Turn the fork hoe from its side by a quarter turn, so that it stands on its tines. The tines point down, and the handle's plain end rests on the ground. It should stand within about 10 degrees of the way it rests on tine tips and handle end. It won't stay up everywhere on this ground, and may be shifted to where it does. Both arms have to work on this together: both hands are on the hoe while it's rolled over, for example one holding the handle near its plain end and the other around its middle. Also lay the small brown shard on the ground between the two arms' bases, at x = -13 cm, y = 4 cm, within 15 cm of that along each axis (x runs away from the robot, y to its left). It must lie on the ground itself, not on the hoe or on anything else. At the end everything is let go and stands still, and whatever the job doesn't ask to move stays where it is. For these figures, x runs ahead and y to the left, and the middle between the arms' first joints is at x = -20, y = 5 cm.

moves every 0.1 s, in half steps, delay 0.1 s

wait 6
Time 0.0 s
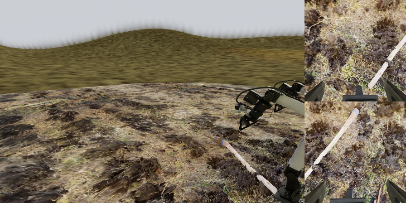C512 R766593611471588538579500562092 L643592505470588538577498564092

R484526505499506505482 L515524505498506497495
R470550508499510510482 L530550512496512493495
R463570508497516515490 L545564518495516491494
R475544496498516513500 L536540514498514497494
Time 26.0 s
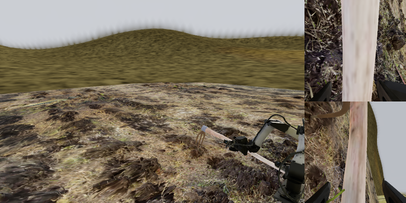C512 R674662611489508599530405511079 L752696542519559578563431537070

R502502487487496510512 L499492491500498500522
R505486460479494524507 L494474469501498502510
R506470434473492537500 L486454448
R503466433475494545500 L487450445
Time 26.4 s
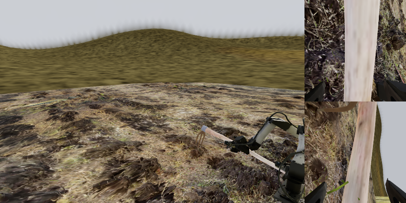C512 R677664609489517598523404519090 L752694539519560578563432537091

R497452428474496547500 L476452454501496502500
R507450433473498537500 L458460455498496504500
R508454447475500533500 L456466461496496505500
R505438458475502533500 L448472470494498506500
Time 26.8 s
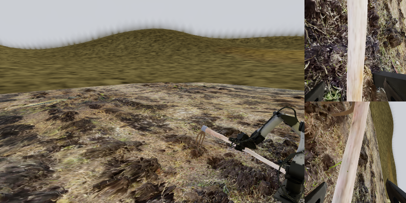C512 R680656599485528595531411532090 L748687532520561577563432538091

R508432463474504522500 L438478476491498505500
R506428466474504520500 L431484477488500507500
R504428475470504524460 L424486481486504508500
R513438483466504522460 L422486481483508507500
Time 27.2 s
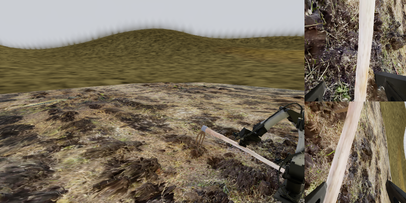C512 R685647595486541590533416543081 L739682529517565575562435543091

R515456489471504517471 L433492481485510506500
R522480499469504514490 L437492479483512507500
R536500514466506508495 L432494475482512508500
R540510516468506505500 L439492478485512506500
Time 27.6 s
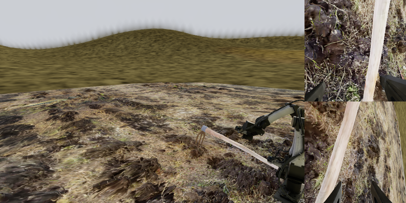C512 R689640594485554583537426555042 L726680527514571569563440549091

R553522516465504499500 L441490479487514505500
R558532513462502494500 L435494475482516506500
R554532510465500492500 L442492476485516506500
R553528511464500493500 L447488480487518505500
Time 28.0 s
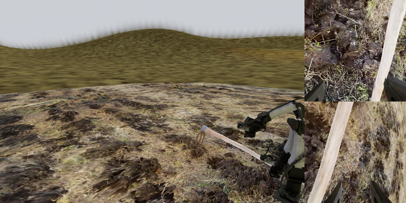C512 R698641598488568572540437566042 L713678525512578562564446555091

R558530508463498492500 L443490478484518505500
R552530507465498492500 L449486488489516504500
R555530507464496493500 L451474503495518503500
R558532508461496493500 L443472505495518503500
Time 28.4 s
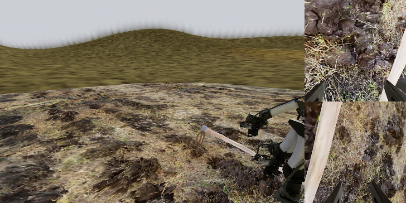C512 R708643602490580560541449575042 L701677520510585552565455561091

R554528506464496491500 L449474504495518503500
R552528507463496492500 L446474503496520505500
R556530505461494493500 L439472503493520504500
R550528503464494493500 L443474505496518505500
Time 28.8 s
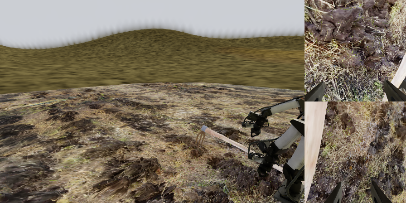C512 R717646605494589544541462583042 L690675519511589545566460564091

R550530503464494493500 L441476506495518507500
R549536501464492493500 L434480499490518506500
R545536502466494494500 L439482498491516505500
R542548501469494495500 L434480501492516507500
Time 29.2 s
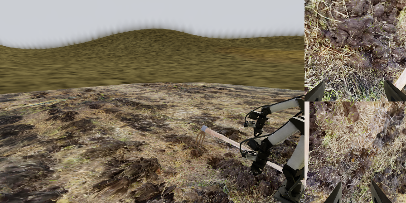C512 R727649609496596529541475588042 L679672518510592538568466565091

R539562500469492495500 L432482498490516506500
R536566498473494493500 L436484498491514505500
R530582499475494493500 L434484499492514507500
R525600499476494491500 L432484495490512506500
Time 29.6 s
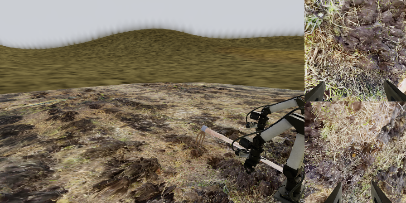C512 R733653611496598519542485590042 L668669517510594532570471565091

R529608495475494489500 L430486495488512507500
R529612495478494490500 L452492498492510507500
R525612495482494492500 L476496498494510506500
R524616493482496492500 L493500495495508503500
